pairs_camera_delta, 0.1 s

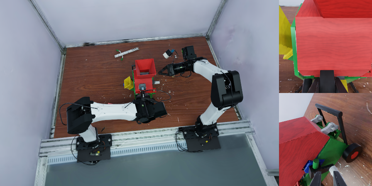R 128 -121 947, -87 17 47, 45 -15 88, 15. L 18 11 874, -6 -54 84, 100 -9 1, 18. Camera 936, -2 -46 -89

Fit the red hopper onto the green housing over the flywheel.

R: position x=+0 y=+0 z=+0 rotation rx=-0.1 ry=+0.1 rz=+0.0 grip=-1 | L: position x=+0 y=+4 z=+11 rotation rx=-1.0 ry=-1.1 rz=+0.0 grip=-3
